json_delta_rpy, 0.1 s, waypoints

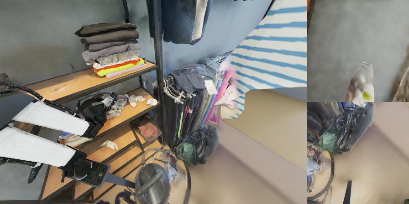R 271 -445 599, 47 0 -88, 1 -100 1, 94. L 328 477 452, 79 61 -1, 22 -30 -93, 20. Camera -4 25 768, 71 23 -67, 21 -97 -11

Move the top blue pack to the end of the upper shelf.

{"right": {"position": {"x": 0.0, "y": 0.0, "z": 0.2}, "rotation": {"roll": 0.0, "pitch": -0.1, "yaw": 0.0}}, "left": {"position": {"x": 1.3, "y": -19.2, "z": 1.4}, "rotation": {"roll": -3.2, "pitch": -2.0, "yaw": -5.6}, "grip": 0.15}}
